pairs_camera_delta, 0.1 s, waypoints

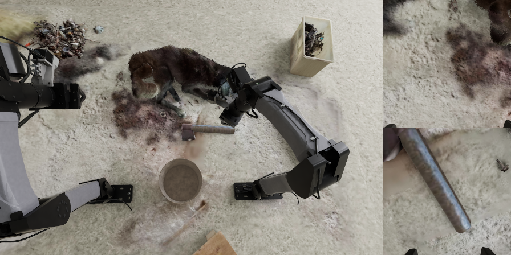R 142 -42 735, -19 26 95, 53 -78 32, 55. L -377 -95 550, -5 -17 98, 100 -1 4, 92. Camera 818, 4 -34 -94

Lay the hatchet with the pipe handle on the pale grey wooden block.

R: position x=-21 y=+7 z=+18 rotation rx=+0.2 ry=-0.5 rz=-9.7 grip=-1
